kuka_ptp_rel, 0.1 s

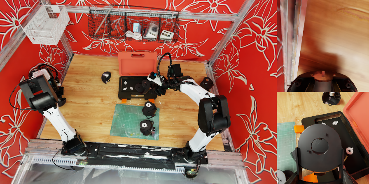R joints 18 99 68 -26 -40 -49, 364 -81 147, 22 73 -65, 97 -23 7, 59. L joints 33 119 85 -59 -7 18, 298 523 34, -11 6 -99, 27 -96 -9, 22. Camera -153 -9 897, 54 1 -84, 6 -100 2

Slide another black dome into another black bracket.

R: PTP_REL {A1 -0.04, A2 0.17, A3 0.12, A4 -0.14, A5 -0.11, A6 -0.05}
R: GRIP(47.2)
L: PTP_REL {A1 0.04, A2 -0.61, A3 1.18, A4 -1.95, A5 0.18, A6 -0.37}
L: GRIP(11.7)
